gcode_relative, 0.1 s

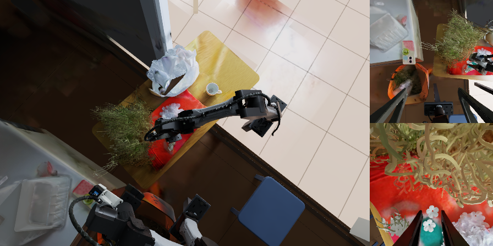R 328 87 27, 22 40 -89, 86 -50 -1, 35. L 274 352 301, 46 0 -89, -2 -100 -1, 93. Camera 183 116 1089, 10 -13 -99, -78 -63 0

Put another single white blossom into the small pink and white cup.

T1 G91 G1 X-0.5 Y0.0 Z0.0 A0.0 B0.0 C0.0 S36.4
